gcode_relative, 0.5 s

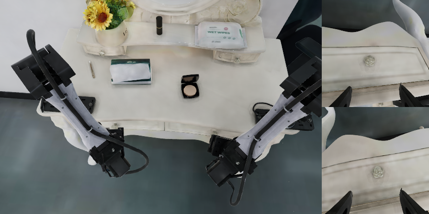R -92 -183 121, 54 10 -83, 10 98 18, 68. L -95 231 137, 54 20 -82, -18 98 11, 69. Camera -384 0 908, 47 6 -88, 9 -100 -1

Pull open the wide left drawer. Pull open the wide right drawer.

T1 G91 G1 X3.5 Y0.8 Z-11.3 A-0.9 B-2.0 C1.5 S67.8
T2 G91 G1 X5.6 Y0.3 Z-19.2 A3.3 B-3.9 C-5.5 S68.3
